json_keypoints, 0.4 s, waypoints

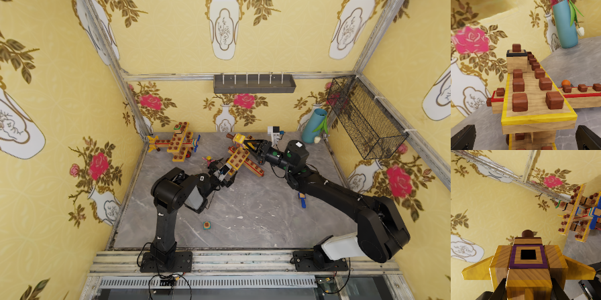R 351 -21 334, 53 85 4, 35 -18 -92, 30. L 392 53 127, 77 -64 -1, -59 -70 -40, 88. Camera -141 58 882, 65 1 -76, 0 -100 -2
{"right": {"points": [287.5, -123.0, 329.2, 342.4, -16.9, 356.8, 359.9, -25.8, 310.3]}, "left": {"points": [299.1, 129.9, 128.1, 359.8, 15.2, 105.5, 423.3, 91.6, 148.8]}}

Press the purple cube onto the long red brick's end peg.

{"right": {"points": [286.5, -122.3, 329.9, 347.7, -19.6, 343.7, 354.6, -23.2, 325.3]}, "left": {"points": [297.0, 117.5, 129.4, 363.8, 6.1, 107.7, 423.1, 86.1, 150.4]}}
